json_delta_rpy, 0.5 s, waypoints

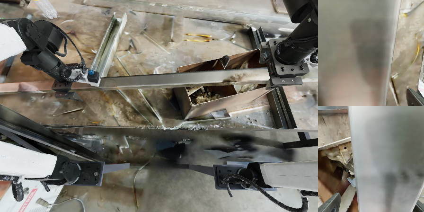R 300 -322 206, 9 -17 -98, -100 -1 -9, 86. L 296 299 88, -6 -17 -98, -100 4 5, 88. Camera 49 -3 551, 37 1 -93, 2 -100 0

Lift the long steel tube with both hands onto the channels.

{"right": {"position": {"x": -8.0, "y": -3.6, "z": -5.5}, "rotation": {"roll": -0.3, "pitch": 3.3, "yaw": -1.1}, "grip": 0.08}, "left": {"position": {"x": 7.8, "y": -2.9, "z": -0.6}, "rotation": {"roll": -0.1, "pitch": -2.3, "yaw": 1.2}, "grip": 0.06}}
